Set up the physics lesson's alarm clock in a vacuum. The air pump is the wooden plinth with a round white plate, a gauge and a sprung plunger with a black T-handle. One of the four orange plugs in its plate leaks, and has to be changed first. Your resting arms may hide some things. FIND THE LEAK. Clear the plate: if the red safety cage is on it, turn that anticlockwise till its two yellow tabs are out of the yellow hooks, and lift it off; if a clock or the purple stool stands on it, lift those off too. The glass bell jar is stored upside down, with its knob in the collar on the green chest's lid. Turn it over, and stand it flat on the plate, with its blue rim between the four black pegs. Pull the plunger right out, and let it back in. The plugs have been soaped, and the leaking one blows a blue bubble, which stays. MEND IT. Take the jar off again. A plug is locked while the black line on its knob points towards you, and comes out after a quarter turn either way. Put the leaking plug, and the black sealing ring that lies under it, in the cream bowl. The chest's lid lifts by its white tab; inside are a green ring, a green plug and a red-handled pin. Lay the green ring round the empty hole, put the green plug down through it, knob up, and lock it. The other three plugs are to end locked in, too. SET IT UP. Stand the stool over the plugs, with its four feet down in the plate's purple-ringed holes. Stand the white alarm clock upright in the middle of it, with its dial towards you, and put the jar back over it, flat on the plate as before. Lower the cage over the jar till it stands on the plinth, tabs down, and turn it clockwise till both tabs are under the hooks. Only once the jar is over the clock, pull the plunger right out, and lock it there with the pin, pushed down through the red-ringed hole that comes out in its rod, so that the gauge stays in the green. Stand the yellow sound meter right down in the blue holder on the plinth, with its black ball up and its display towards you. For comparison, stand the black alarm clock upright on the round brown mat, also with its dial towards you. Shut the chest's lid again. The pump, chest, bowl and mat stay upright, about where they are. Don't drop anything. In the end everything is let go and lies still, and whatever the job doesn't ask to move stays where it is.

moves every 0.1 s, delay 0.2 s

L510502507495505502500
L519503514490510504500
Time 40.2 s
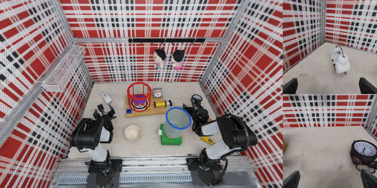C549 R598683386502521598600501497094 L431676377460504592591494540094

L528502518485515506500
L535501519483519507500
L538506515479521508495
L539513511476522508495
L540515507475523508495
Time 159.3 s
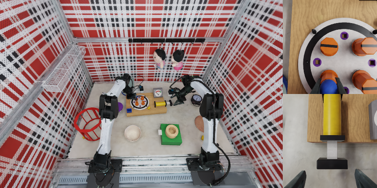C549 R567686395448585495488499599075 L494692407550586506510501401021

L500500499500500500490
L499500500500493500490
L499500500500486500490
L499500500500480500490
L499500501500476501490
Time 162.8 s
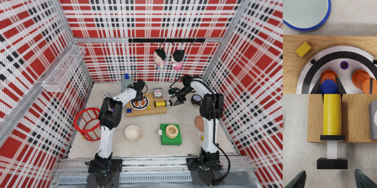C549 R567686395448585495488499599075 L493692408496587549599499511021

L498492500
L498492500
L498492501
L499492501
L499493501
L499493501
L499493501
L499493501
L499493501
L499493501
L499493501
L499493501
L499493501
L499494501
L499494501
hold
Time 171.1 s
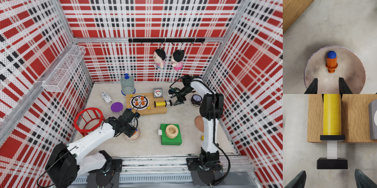C549 R567686395448585495488499599075 L487688337527591532575501434033

L500498501
hold
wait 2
L501488506500499500500
L503476511500497500500
L507467528499493500500
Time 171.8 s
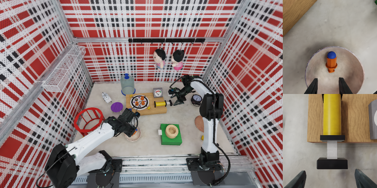C549 R567686395448585495488499599075 L488687337527591532575501434033

L509469541497489501500
L506483545495487503505
L504493542494487503505
L501499538495487504500
L500502540496487504500
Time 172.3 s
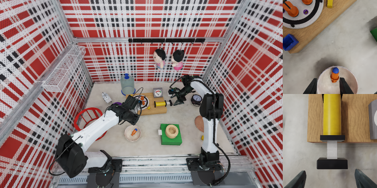C549 R567686395448585495488499599075 L493673351527590535581499442036

L499503542496487503500
L497505544497487504500
L496506545497487504505
L495508545497487504505
L494509544497487504500
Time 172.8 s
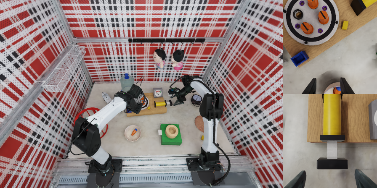C549 R567686395448585495488499599075 L496671368521591535589497454039

L491512544497486504500
L489515544496486504500
L488517543496486504500
L486521540496487504500
L486524533496489505500
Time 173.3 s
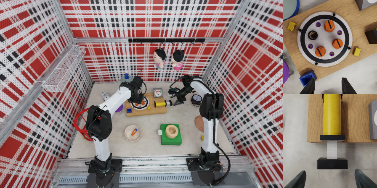C549 R567686395448585495488499599075 L497671387516592536595496468042

L487524527496491505500
L488523522496492505500
L489519516497494504500
L489519512497495504500
L490520509498496504500
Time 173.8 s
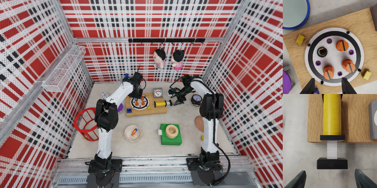C549 R567686395448585495488499599075 L495676400511593536598497479042

L491521509498497504500
L492522509498497504500
L492522511498497504500
L492521512499497503500
L492520513499497503500
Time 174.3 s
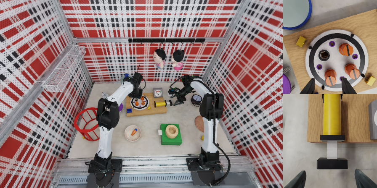C549 R567686395448585495488499599075 L494679401509593534598497481042

L492516511500497503500
L493515509500498503500
L493513507500498503500
L493513506500498503500
L493513506499498503500
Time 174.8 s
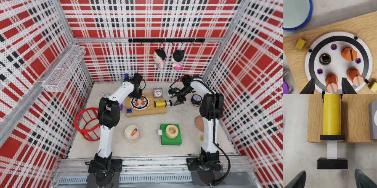C549 R567686395448585495488499599075 L494681403509594534598497482042

L493513505499498503500
L493513504499498503500
L495508503
L497504501
L499502499
